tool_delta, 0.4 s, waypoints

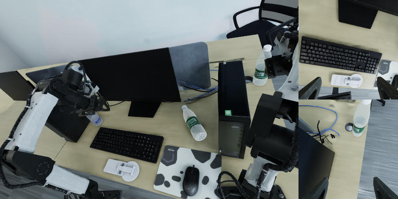R 342 449 467, 6 78 62, 99 2 -11, 73. L -393 444 475, 18 94 29, 98 -14 -13, 88. Camera 710, -23 67 71, 95 32 0

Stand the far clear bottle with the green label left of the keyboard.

R569524557494549505499 L500627553486480480499
